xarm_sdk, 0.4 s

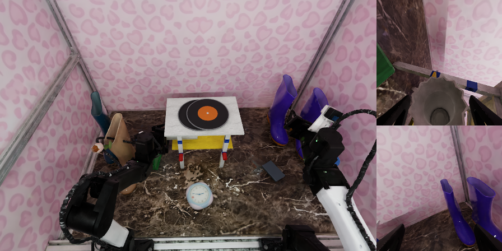R 346 -352 357, 97 -23 -7, -24 -91 -33, 93. L 431 164 179, 89 -36 -29, 31 1 95, 82. Camera -119 55 892, 64 1 -77, -1 -100 -2
right.set_servo_cartesian([346.4, -351.9, 356.9, -101.7, -70.1, -92.2])
right.set_gripper_position(850)
left.set_servo_cartesian([430.9, 163.7, 178.7, 106.9, 6.7, 70.1])
left.set_gripper_position(747)

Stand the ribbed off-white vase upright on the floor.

left.set_servo_cartesian([430.7, 161.5, 178.6, 107.0, 6.3, 70.1])
left.set_gripper_position(604)
